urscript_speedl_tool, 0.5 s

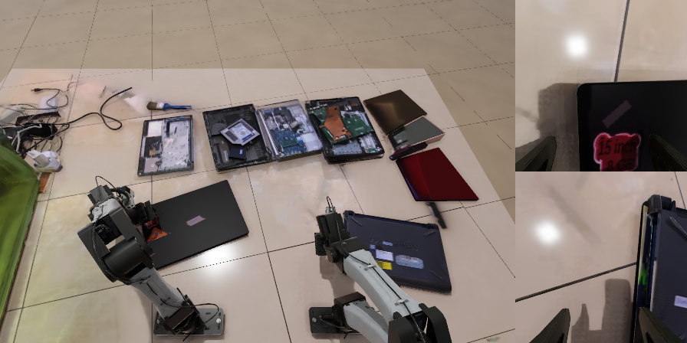R 250 883 332, 19 86 46, 98 -19 -5, 61. L -408 914 428, 12 91 39, 89 -27 36, 86. Camera 948, 0 82 57, 100 0 0

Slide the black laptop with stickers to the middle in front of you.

speedl(in_tool([0.000, 0.000, 0.000, 0.00, 0.00, 0.00]), a=5) # right
rq_move(85) # right
speedl(in_tool([-0.001, 0.028, 0.010, 0.00, 0.00, 0.00]), a=5) # left
rq_move(18) # left
